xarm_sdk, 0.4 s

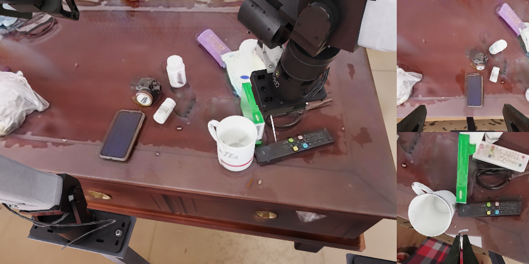R 226 -45 161, 24 15 -96, 38 -92 -5, 5. L 278 356 303, 48 0 -88, 1 -100 1, 92. Camera -109 -10 554, 55 18 -81, 19 -98 -9
right.set_servo_cartesian([225.6, -45.5, 161.1, -177.3, -16.1, 21.7])
right.set_gripper_position(50)
left.set_servo_cartesian([278.1, 355.6, 303.4, 179.4, -28.6, 1.0])
left.set_gripper_position(850)

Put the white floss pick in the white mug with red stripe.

right.set_servo_cartesian([228.4, 23.0, 182.3, -180.3, -28.3, 26.7])
right.set_gripper_position(8)
left.set_servo_cartesian([278.2, 355.6, 303.5, 179.4, -28.6, 1.0])
